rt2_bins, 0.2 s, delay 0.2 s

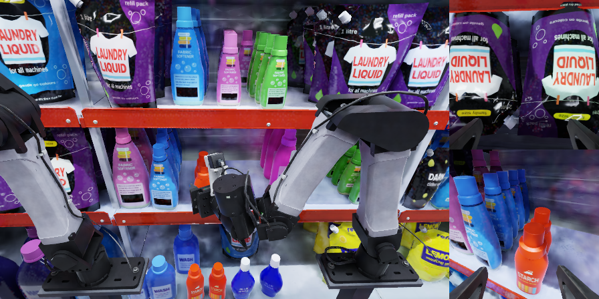R 164 66 139, 90 41 -13, 41 -91 1, 78. L 110 588 225, 83 -1 -56, 2 100 0, 92. Camera -326 40 519, 87 -3 -49, -3 -100 1

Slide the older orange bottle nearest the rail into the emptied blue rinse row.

0 143 132 125 127 128 119 39 128 128 128 128 128 128 0
